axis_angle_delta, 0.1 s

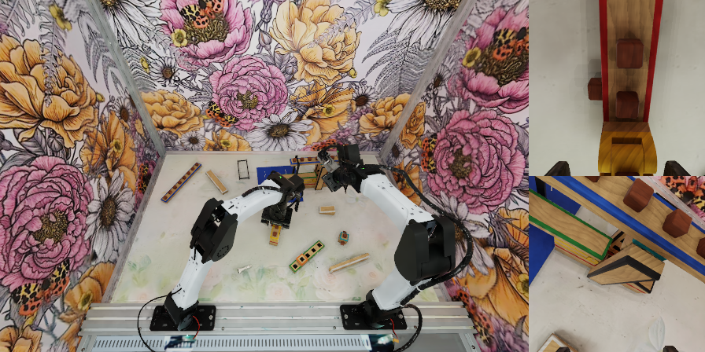R 449 -217 176, 64 6 -77, 50 -79 35, 55. L 294 2 71, -1 2 -100, -24 -97 -2, 55. Camera -124 54 866, 64 -1 -77, -1 -100 1

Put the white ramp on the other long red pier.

right position: -3.9 -1.2 -3.3; rotation: -0.45 0.63 0.64 23.8; gripper: 5.6
left position: 2.5 5.3 6.7; rotation: -0.20 -0.91 0.36 10.2; gripper: 5.5
